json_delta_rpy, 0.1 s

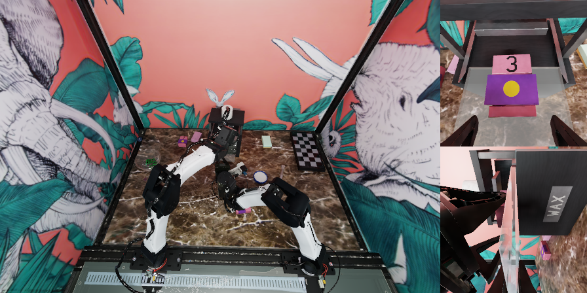R 409 53 150, 99 10 -1, -1 -1 -100, 8. L 484 41 168, 76 -7 -65, -11 -99 -2, 83. Camera -115 53 863, 64 1 -77, 2 -100 1

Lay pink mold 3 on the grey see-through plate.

{"right": {"grip": 0.06}, "left": {"position": {"x": -13.2, "y": 8.7, "z": 16.3}, "rotation": {"roll": 2.1, "pitch": 1.3, "yaw": -1.5}, "grip": 0.88}}
